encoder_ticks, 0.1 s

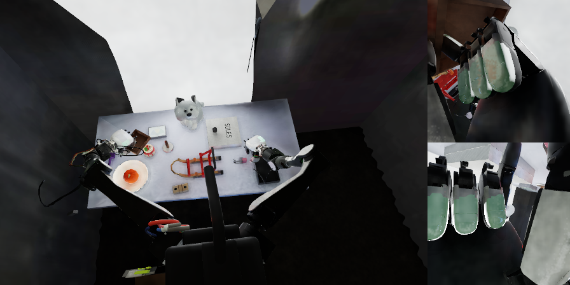R joints -67 -47 52 -160 -40 118, 387 -237 45, -14 55 -82, -97 -26 -1, 34, tips 30 96 69, 35 40 76, 15 70 -3, 30 67 -19, 44 66 -31. L joints 77 -43 90 22 -68 17, 442 406 132, 4 -7 -100, 81 -58 7, 6, tips 9 -89 83, 7 -56 86, 16 -80 19, 36 -79 13, 54 -79 7. Camera -182 -5 1281, 48 -3 -88, -9 -100 -1
1283,1517,2636,224,1595,3391,34,30,96,69,35,40,76,15,70,-3,30,67,-19,44,66,-31,2923,1564,3067,2303,1278,2246,6,9,-89,83,7,-56,86,16,-80,19,36,-79,13,54,-79,7

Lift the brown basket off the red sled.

1283,1517,2636,224,1595,3391,40,30,96,69,35,40,76,15,70,-3,30,67,-19,44,66,-31,3012,1493,3188,2209,1286,2203,0,9,-89,83,7,-56,86,16,-80,19,36,-79,13,54,-79,7
